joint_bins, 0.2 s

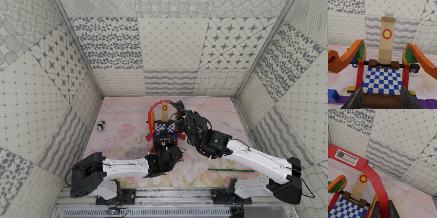R joints 60 76 73 -14 44 -8, 303 -27 357, 94 24 -23, 31 -89 33, 14. L joints -71 83 44 12 -71 -30, 257 51 212, 99 3 -16, 5 -100 8, 55. Camera -118 57 881, 64 -1 -77, 0 -100 0

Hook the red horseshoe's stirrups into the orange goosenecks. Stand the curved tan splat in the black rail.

126 130 130 127 128 127 0 128 128 128 128 128 128 156
